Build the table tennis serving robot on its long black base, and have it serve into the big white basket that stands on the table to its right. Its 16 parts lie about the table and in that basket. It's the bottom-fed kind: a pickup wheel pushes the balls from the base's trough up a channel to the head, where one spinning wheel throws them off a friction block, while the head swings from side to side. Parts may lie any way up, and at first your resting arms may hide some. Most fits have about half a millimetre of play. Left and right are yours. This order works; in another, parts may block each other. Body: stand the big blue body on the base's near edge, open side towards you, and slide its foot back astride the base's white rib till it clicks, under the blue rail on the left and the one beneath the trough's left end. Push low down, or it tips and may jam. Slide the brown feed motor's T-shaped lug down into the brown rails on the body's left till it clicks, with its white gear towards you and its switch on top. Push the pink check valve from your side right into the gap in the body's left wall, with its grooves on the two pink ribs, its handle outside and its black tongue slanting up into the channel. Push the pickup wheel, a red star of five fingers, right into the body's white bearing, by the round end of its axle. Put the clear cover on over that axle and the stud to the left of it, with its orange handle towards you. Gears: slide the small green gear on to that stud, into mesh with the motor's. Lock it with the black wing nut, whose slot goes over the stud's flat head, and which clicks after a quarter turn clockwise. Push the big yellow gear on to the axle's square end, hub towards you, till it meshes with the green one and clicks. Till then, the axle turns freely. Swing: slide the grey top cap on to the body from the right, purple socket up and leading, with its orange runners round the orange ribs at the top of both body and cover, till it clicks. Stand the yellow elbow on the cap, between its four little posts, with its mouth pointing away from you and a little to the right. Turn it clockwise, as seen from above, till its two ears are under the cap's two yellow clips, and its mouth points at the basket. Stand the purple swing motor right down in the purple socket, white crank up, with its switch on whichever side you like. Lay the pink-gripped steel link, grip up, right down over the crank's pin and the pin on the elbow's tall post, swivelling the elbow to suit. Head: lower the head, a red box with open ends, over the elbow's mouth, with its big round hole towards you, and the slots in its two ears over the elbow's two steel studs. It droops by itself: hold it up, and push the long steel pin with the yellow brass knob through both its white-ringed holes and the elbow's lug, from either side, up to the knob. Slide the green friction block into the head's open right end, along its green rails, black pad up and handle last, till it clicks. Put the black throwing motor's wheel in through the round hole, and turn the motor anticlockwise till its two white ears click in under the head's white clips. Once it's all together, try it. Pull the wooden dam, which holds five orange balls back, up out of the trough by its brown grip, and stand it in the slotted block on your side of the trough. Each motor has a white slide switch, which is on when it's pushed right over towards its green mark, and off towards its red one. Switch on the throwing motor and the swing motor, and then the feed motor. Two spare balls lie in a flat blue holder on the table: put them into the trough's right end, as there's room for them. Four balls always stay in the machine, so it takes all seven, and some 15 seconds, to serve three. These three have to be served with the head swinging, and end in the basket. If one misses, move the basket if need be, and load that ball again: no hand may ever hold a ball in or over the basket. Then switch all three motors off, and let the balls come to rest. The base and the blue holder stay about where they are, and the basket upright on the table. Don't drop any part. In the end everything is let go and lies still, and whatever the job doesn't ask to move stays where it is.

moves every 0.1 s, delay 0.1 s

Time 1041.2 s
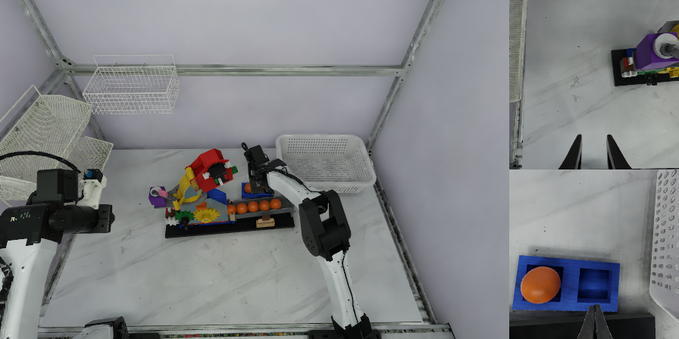C550 R508710409502585552598488516000 L406661341498587550600501502021

R503514504500500497500
R503514503500500496500
R504514503500500496500
R504514503500500496500
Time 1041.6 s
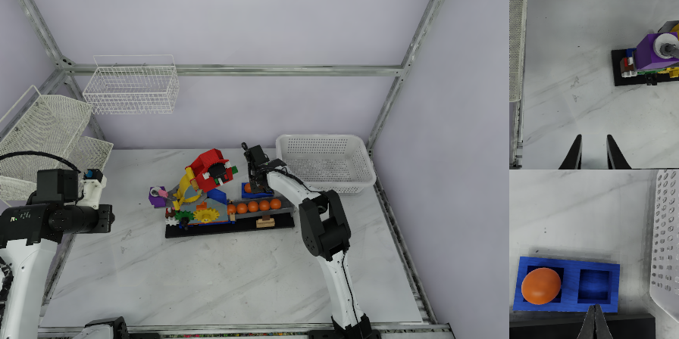C550 R508710409502585552598488516000 L406661341498587550600501502021

R503514503500500497500
R503514503500500497500
R503514503500500497500
R503513503500500497500
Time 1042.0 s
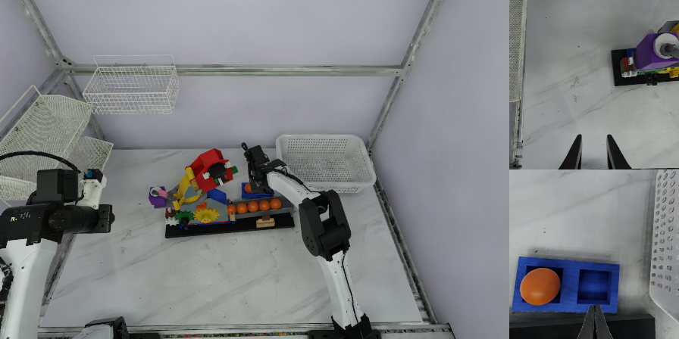C550 R508711409503585552598487516000 L406661341498587550600501502021

R503513503500500497500
R503513503499500497500
R503513503499500497500
R503513503499500497500
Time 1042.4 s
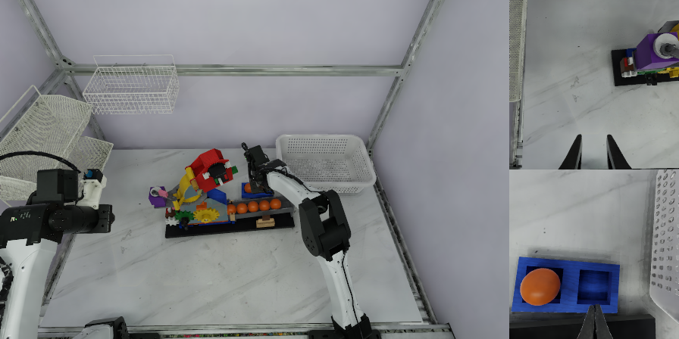C550 R508711409502585552598488516000 L406661341498587550600501502021

R503513503499500497500
R503513503499500497500
R503511503
R502504503
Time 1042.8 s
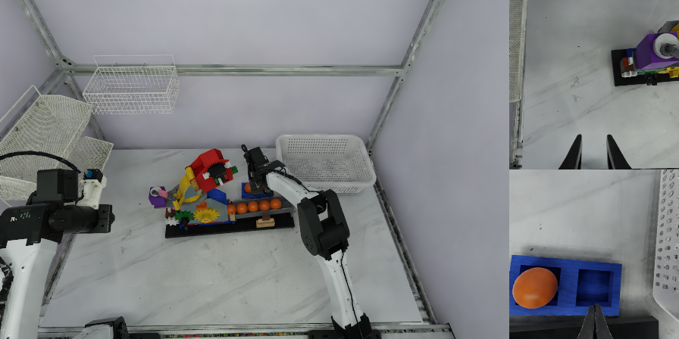C550 R508714409504586551598486516000 L406661341498587550600501502021

R500497504
R500495504
R500495504
R499495504
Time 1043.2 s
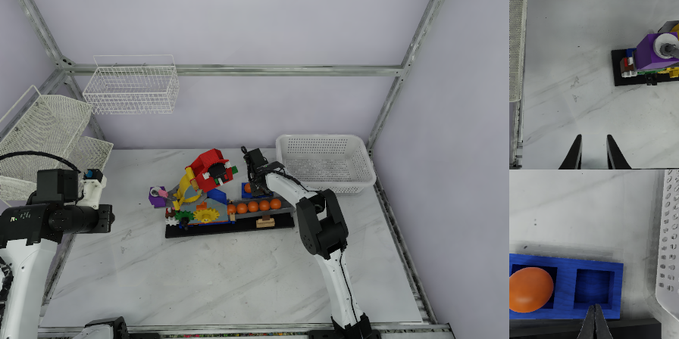C550 R509715408505586550598485516000 L406661341498587550600501502021

R499495504
R499495504
R500495504
R499495504
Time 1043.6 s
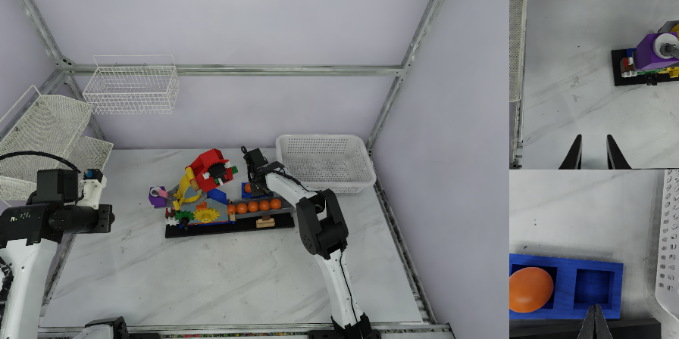C550 R509715408505586550597485516000 L406661341498587550600501502021

R499495503
R499496503
R499496503
R499496503
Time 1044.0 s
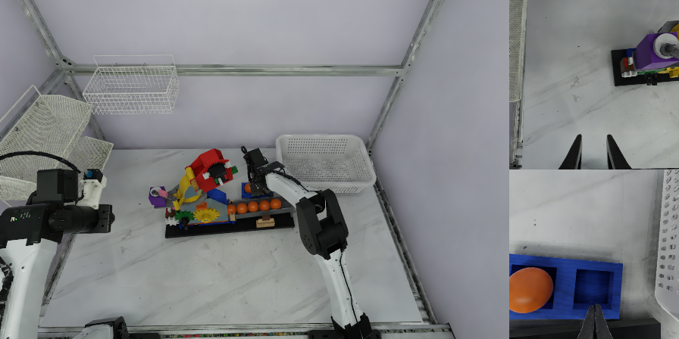C550 R509715409505586550597485516000 L406661341498587550600501502021

R500496503
R500496503
R500496503
R499496503
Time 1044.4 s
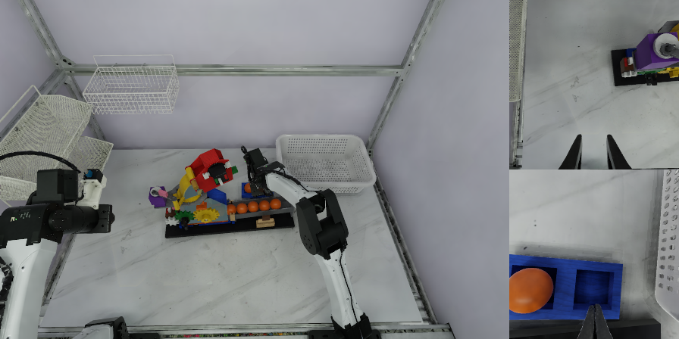C550 R509715409505586550597485516000 L406661341498587550600501502021

R499496503
R499496503
R499496503
R499496502
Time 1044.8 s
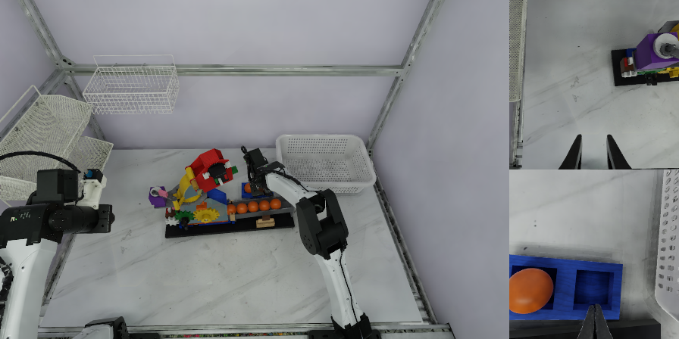C550 R509715409505586551597485516000 L406661341498587550600501502021

R499496502
R500496502
R500496502
R500496502
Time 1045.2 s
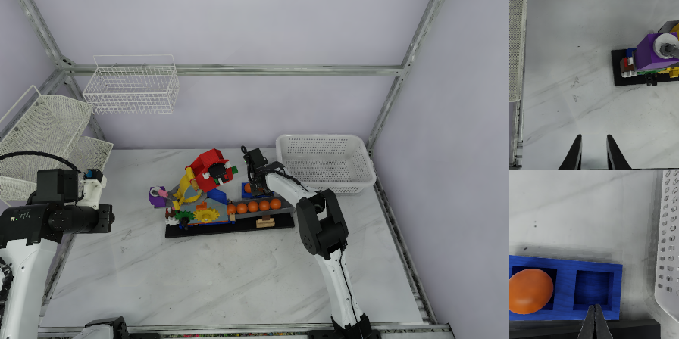C550 R509715409505586551598485516000 L406661341498587550600501502021

R499497502
R499496502
R499497502
R500496502
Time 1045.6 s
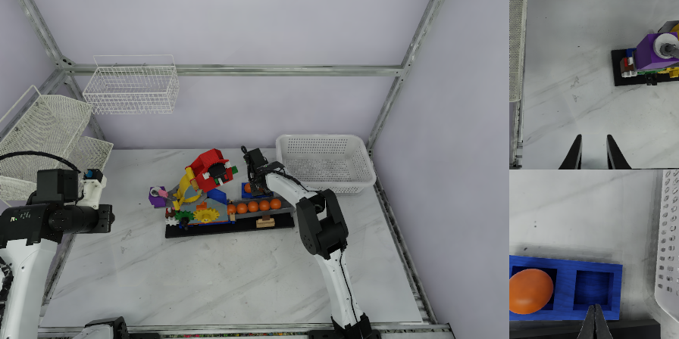C550 R509715409505586551598485516000 L406661341498587550600501502021

R500497502
R500497502
R499497502
R499497502
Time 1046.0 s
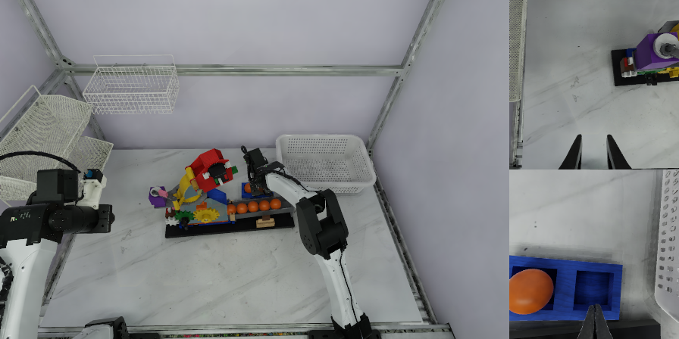C550 R509715409505586551598485516000 L406661341498587550600501502021

R499497502
R500497502
R500497502
R500497502
R499497502
R499497502
R499497501
R500497501
R500498501
R500498501
R499498501
R500502503
R500506506
R500506505
R499509506
R500509506
R501508507
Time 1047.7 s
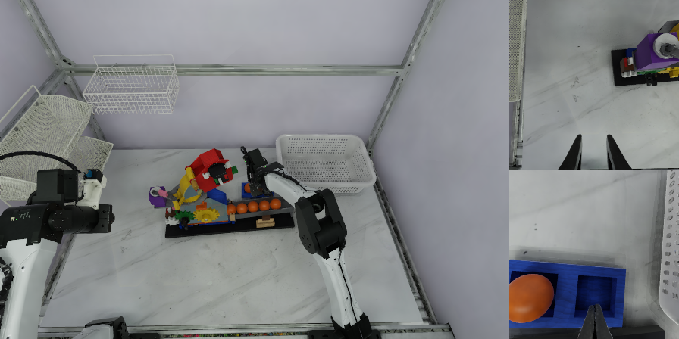C550 R508717410505586551597485517000 L406661341498587550600501502021

R502509507
R502508507
R501508507
R500506506
